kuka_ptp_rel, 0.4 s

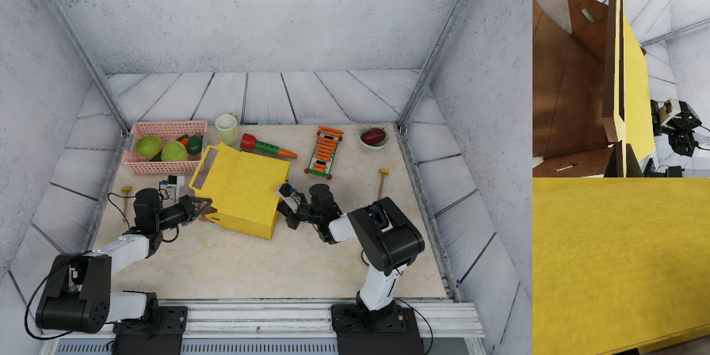R joints 24 103 32 42 -36 -15, 328 -55 73, 42 82 -39, 88 -47 -3, 0. L joints -5 76 22 29 48 -50, 308 153 143, 55 -79 -29, -14 -42 89, 2. Camera -140 -36 950, 55 1 -83, 0 -100 -2

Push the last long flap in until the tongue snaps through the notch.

R: PTP_REL {A1 -1.56, A2 -0.86, A3 -1.66, A4 0.11, A5 -1.23, A6 -0.78}
L: PTP_REL {A1 0.02, A2 -0.05, A3 0.42, A4 -0.75, A5 -0.12, A6 -0.05}
L: GRIP(0.0)
